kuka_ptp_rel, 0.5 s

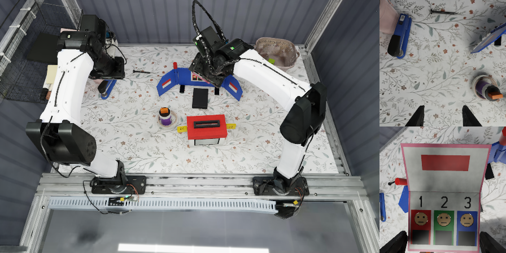R joints 43 106 103 -56 11 65, 368 -15 212, 51 22 -83, -32 -85 -42, 77. L joints -1 84 94 -75 2 1, 328 294 249, 41 -3 -91, -4 -100 2, 40. Camera -196 23 840, 47 2 -88, 1 -100 -1

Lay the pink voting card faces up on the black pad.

R: PTP_REL {A1 3.18, A2 7.60, A3 -2.70, A4 1.67, A5 4.01, A6 -8.82}
R: GRIP(36.4)
L: PTP_REL {A1 0.06, A2 0.00, A3 0.01, A4 0.00, A5 0.02, A6 0.05}
L: GRIP(40.2)
